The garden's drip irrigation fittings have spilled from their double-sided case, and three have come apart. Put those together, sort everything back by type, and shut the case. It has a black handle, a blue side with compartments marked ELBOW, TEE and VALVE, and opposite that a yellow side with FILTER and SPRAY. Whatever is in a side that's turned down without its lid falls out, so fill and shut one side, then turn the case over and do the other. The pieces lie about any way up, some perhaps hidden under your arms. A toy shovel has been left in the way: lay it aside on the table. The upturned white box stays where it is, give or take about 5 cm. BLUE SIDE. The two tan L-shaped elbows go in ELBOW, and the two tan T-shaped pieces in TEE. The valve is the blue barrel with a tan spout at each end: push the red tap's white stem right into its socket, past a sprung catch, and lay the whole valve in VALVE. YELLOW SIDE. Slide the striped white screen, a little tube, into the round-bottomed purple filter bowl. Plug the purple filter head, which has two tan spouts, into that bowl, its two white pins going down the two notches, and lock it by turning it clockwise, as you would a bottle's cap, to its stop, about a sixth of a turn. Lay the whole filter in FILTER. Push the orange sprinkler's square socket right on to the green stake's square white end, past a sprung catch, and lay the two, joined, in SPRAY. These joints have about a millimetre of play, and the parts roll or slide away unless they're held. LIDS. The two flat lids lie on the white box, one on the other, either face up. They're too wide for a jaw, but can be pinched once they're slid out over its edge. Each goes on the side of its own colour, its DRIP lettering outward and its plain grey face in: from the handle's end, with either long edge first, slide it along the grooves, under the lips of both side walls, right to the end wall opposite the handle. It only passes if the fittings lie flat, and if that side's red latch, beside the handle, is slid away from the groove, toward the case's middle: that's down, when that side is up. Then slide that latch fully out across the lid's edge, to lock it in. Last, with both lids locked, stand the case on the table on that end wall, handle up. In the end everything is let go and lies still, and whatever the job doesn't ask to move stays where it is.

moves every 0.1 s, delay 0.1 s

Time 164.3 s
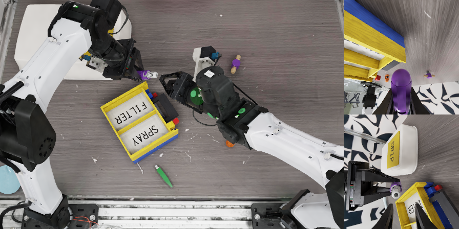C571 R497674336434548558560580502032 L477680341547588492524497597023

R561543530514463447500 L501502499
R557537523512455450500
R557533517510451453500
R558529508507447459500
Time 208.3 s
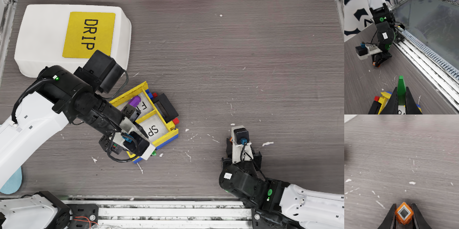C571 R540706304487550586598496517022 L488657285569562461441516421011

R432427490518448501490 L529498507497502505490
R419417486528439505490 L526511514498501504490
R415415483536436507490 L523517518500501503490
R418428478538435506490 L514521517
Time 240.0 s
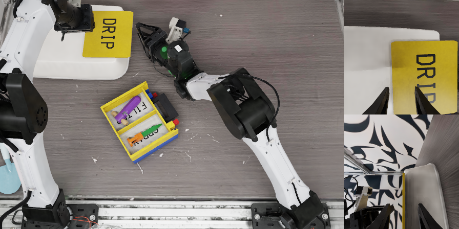C571 R472694389433501574501600500040 L435685384509592539600491498040

R492509509496497498485 L486486470491504502508
R488509517496496497491 L471487452488505504505
R486511521495496497500 L457490439487505504500
R486509519496497498500 L449503429484505505500
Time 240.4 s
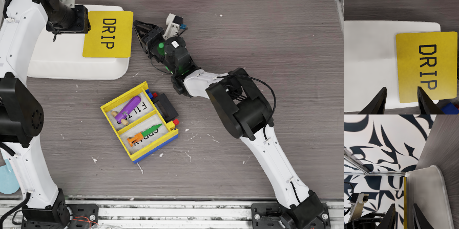C571 R469694393432500574501600501026 L430680378508593535600493495048

R489508517497498498500 L448516424482505505500
R493507511497499499500 L451526424480506504500
R495505508 L452529423480506504500
R498505504498499499500 L452529425481506505500
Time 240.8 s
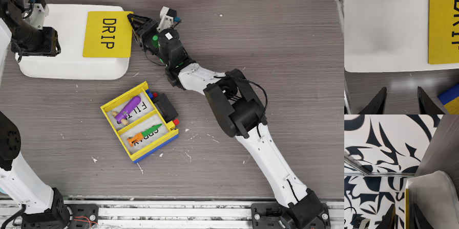C571 R465693398432499573500600501025 L412680357504597524600497495048

R499503502 L451528426482505505500
R500504501 L457529435483504504500
R500505500 L462532443485502503500
R500504500 L478533456486501500500
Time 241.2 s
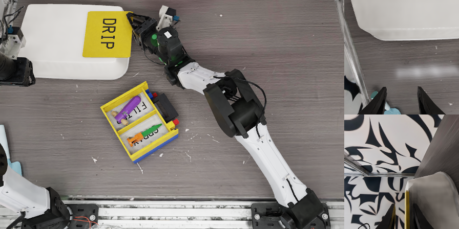C571 R464693398432499573500600501025 L395686338499599512600502495048

R500504500 L491533467488500498500
R500504500 L499523481492500498500
R500503500 L502517487494500498500
L503512490495500499500
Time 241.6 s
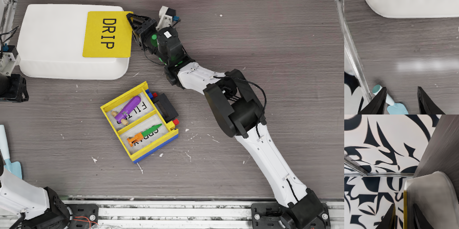C571 R464694398431500573501600500025 L391692330499600505600502495048

L504511490494500498500
L504511488494500498500
R501499501 L504511488494500498500
L504510489494500498500
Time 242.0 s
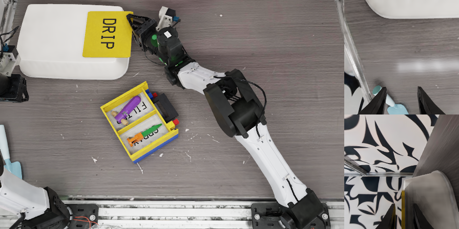C571 R464695398431501572501600499025 L391692330498600505600502495048

L503507492495500498500
L502505495497500499500
L502505496497500499500
L501504497
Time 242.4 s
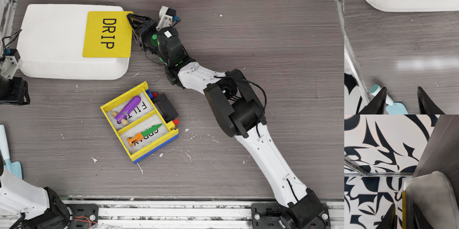C571 R464694398431501572501600499025 L391694328499600502600501495048

L501503498
L500502499
hold
hold
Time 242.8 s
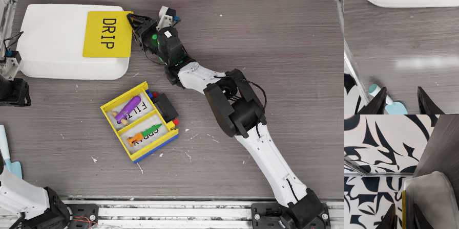C571 R464694398431501572501600499025 L391694327500600500600500495048

hold
R500500500500500500475
R500500500500500500475
R500500500500500500491
hold
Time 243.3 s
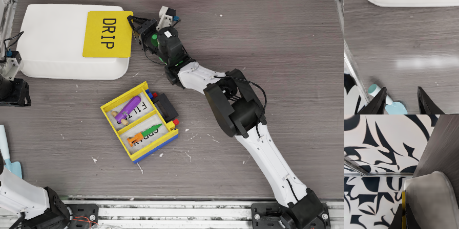C571 R464694398431501572501600499005 L391695327500600500600500495048

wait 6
R501484493502494500496
R502469486503489500496
R521457471504481499496
R538446459506475498496
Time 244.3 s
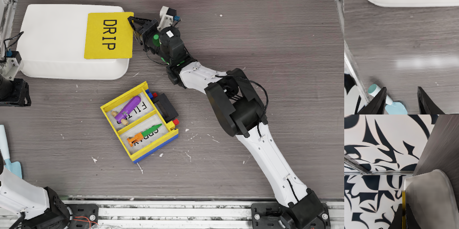C571 R466694397428502569501600499005 L391695327500600500600500495048

R555445452507473499496
R562446452509473500496
R563452450510474502496
R561456448511473503496
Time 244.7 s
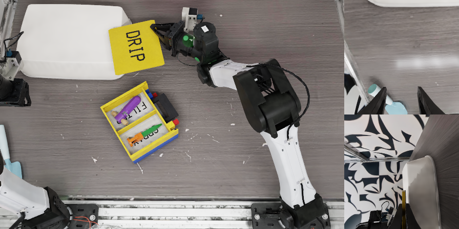C571 R486690386415509553506600494005 L391695327500600500600500495048

R559460445511472503496
R560464444511472503496
R562467448511475503496
R563470452512478503496
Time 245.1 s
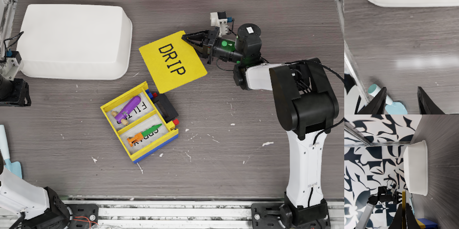C571 R509686374406507535506600496005 L391695327500600500600500495048

R542482465512485502496
R522493475511492502496
R500504482509496501496
R487515484506498501496
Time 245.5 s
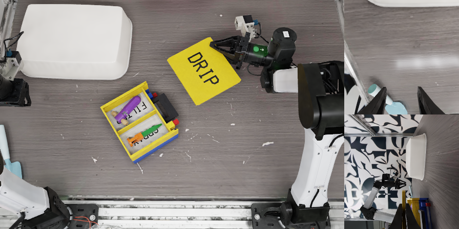C571 R525685367404503527503600502005 L391695327500600500600500495048

R482520485502499500496
R481520485499500500496
R482508486499500500496
R483500488
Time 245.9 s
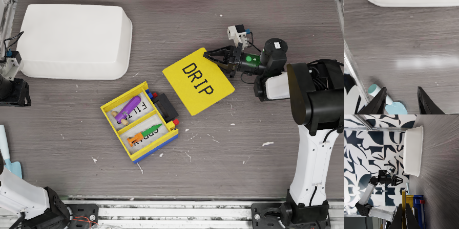C571 R520692363403503524503600503005 L391695327500600500600500495048

R487498489500500501496
R489498490
R493497492
R496497494
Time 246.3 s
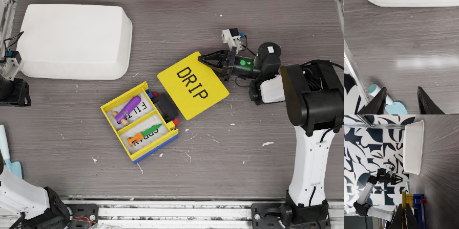C571 R517692361403503523503600503005 L391695327500600500600500495048

R497497495
R497497496
R497497496
R497498496
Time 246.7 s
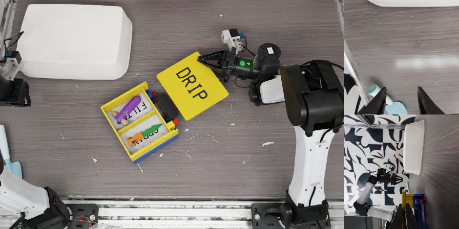C571 R517692360403502523503600503005 L391695327500600500600500495048

R497497496
R498496498
R499495500
R500495501
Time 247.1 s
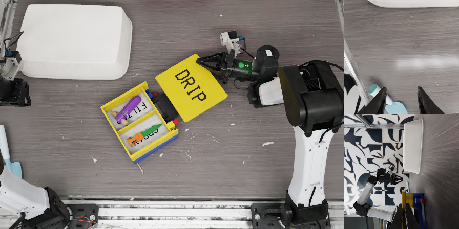C571 R516693359403502524503600502005 L391695327500600500600500495048

R500495500
R500495500
R500496500
R500496500
R500496500
R500496500
R500496500
R500498500
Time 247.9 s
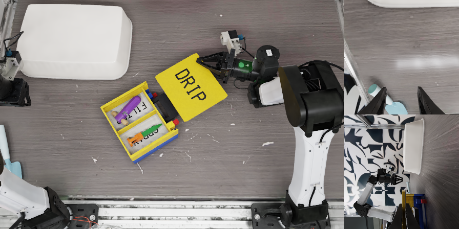C571 R516692359403502524503600502005 L391694327500600500600500495048

hold
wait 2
R495501498
R490502496500500498496
R487501494
